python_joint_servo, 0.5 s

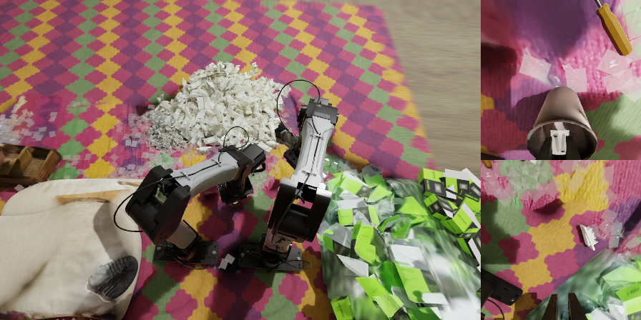R joints -15 86 80 -85 0 -55, 240 -197 173, -1 0 -100, 65 -76 -1, 11. L joints -40 82 51 -60 0 -62, 168 -7 58, -2 1 -100, 39 -92 -1, 13. Camera -179 -30 907, 51 1 -86, 7 -100 2
right.servo_j([-0.254, 1.504, 1.404, -1.484, 0.006, -0.959])
right.gripper.move(0.011)
left.servo_j([-0.691, 1.430, 0.882, -1.045, 0.007, -1.085])
left.gripper.move(0.013)

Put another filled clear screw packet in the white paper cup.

left.servo_j([-0.685, 1.395, 0.903, -1.048, 0.004, -1.079])
left.gripper.move(0.028)
